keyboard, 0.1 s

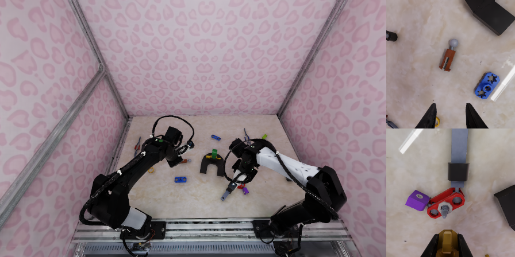R 232 779 348, 0 100 0, -74 0 67, 21. L -95 734 431, 15 93 33, 48 22 -85, 35. Camera 872, -1 75 66, 100 1 0

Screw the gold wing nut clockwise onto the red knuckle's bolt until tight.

R> d1 f4 s1 x21 L> a1 f1 s2
